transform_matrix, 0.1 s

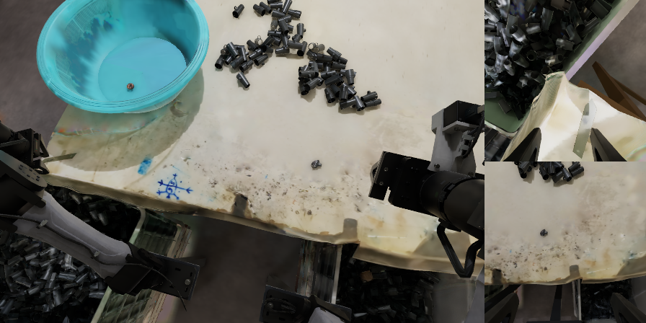R 275 -234 303, 47 -1 -88, -1 -100 1, 92. L 186 580 33, -9 -3 -100, 84 54 -10, 50. Camera 103 -8 700, 32 8 -94, 25 -97 0
right matrix: 0.885 -0.008 0.465 0.275 -0.003 -1.000 -0.012 -0.234 0.466 0.009 -0.885 0.303; gripper: 0.092
left matrix: -0.537 0.839 -0.092 0.186 0.844 0.536 -0.034 0.580 0.021 -0.095 -0.995 0.033; gripper: 0.050

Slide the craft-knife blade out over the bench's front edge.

right matrix: 0.885 -0.008 0.466 0.275 -0.003 -1.000 -0.012 -0.234 0.466 0.009 -0.885 0.303
left matrix: -0.464 0.881 -0.096 0.200 0.886 0.463 -0.036 0.568 0.013 -0.102 -0.995 0.027; gripper: 0.051
